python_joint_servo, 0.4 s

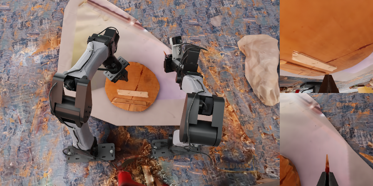R joints -11 88 39 7 -25 -8, 392 -180 80, 74 29 -61, 22 -96 -19, 5. L joints -17 109 82 -67 25 -55, 298 15 79, -20 -38 -90, 64 -75 17, 0. Camera -46 -31 913, 31 -1 -95, -7 -100 -1
right.servo_j([-0.199, 1.537, 0.686, 0.116, -0.438, -0.147])
right.gripper.move(0.005)
left.servo_j([-0.299, 1.903, 1.436, -1.177, 0.444, -0.964])
left.gripper.move(0.000)

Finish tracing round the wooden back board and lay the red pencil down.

right.servo_j([-0.142, 1.385, 0.740, -0.266, -0.494, 0.142])
right.gripper.move(0.000)
left.servo_j([-0.289, 1.895, 1.445, -1.210, 0.456, -0.885])
